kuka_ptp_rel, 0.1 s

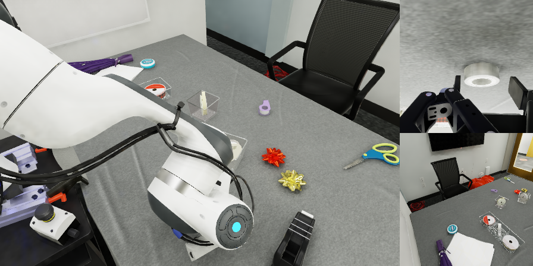R joints -65 56 16 -87 19 108 -147, 427 -358 23, 11 69 -71, -99 17 1, 62. Camera 261 -722 632, 40 62 -68, 81 -58 -5

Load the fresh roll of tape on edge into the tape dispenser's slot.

PTP_REL {A1 -0.12, A2 0.02, A3 0.17, A4 -0.04, A5 -0.12, A6 0.06, A7 0.08}
GRIP(62.4)
